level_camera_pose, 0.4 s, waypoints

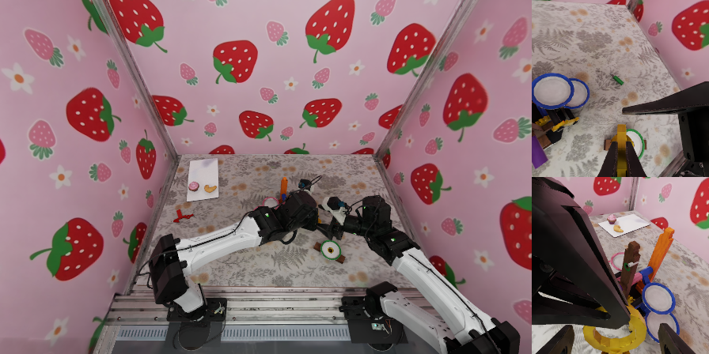R 176 656 361, -79 38 48, 48 -9 87, 71. L 153 640 367, 60 59 54, 79 -38 -48, 8. Camera 886, -1 78 63, 100 1 0
R544664340421538548548491587071 L538660342560559554579462452008

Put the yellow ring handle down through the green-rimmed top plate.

R551661336421539548549492587072 L538660342560559553579462452000
